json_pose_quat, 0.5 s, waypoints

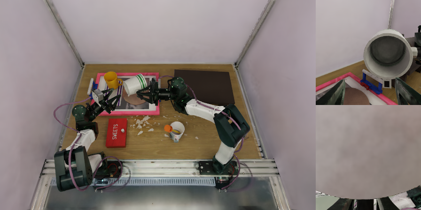R 285 102 279, -2 100 3, -18 3 -98, 16. L 303 225 259, 69 -71 13, -72 -68 8, 47. Camera -173 16 950, 51 0 -86, 0 -100 0
{"right": {"position": [0.285, 0.102, 0.279], "rotation": [0.714, -0.695, 0.055, 0.070], "gripper": 0.016}, "left": {"position": [0.303, 0.225, 0.259], "rotation": [0.322, 0.618, -0.231, 0.678], "gripper": 0.047}}

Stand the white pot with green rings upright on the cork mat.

{"right": {"position": [0.280, 0.099, 0.278], "rotation": [0.715, -0.694, 0.038, 0.074], "gripper": 0.000}, "left": {"rotation": [0.325, 0.616, -0.229, 0.680]}}
